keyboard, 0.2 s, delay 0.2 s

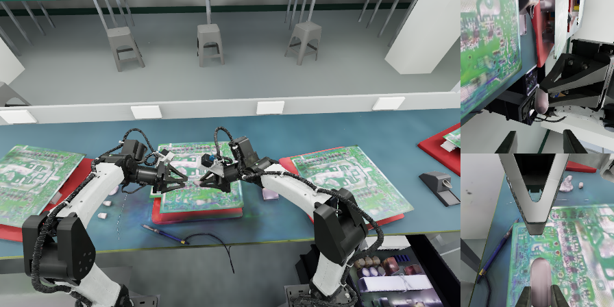R -92 626 391, -89 45 -4, -4 0 100, 15. L -160 612 385, 92 39 6, 39 -92 4, 36. Camera 830, 0 77 64, 100 0 0

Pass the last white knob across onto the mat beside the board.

R> x15 L> s1 x1
